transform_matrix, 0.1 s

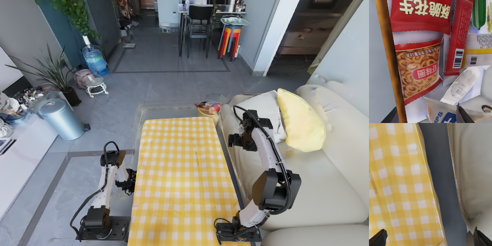R 343 -336 615, 24 0 -97, -14 -99 -3, 91. L 314 270 80, 21 -38 -90, 13 -90 41, 56. Camera -119 -42 1275, 69 -1 -72, 1 -100 2
right matrix: 0.961 -0.140 0.240 0.343 -0.144 -0.990 -0.001 -0.336 0.237 -0.034 -0.971 0.615; gripper: 0.091
left matrix: 0.970 0.127 0.208 0.314 0.200 -0.902 -0.383 0.270 0.139 0.413 -0.900 0.080; gripper: 0.056

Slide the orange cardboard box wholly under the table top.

right matrix: 0.961 -0.140 0.240 0.343 -0.144 -0.990 -0.001 -0.336 0.238 -0.034 -0.971 0.615; gripper: 0.092
left matrix: 0.972 0.064 0.225 0.351 0.193 -0.761 -0.619 0.233 0.132 0.646 -0.752 0.105
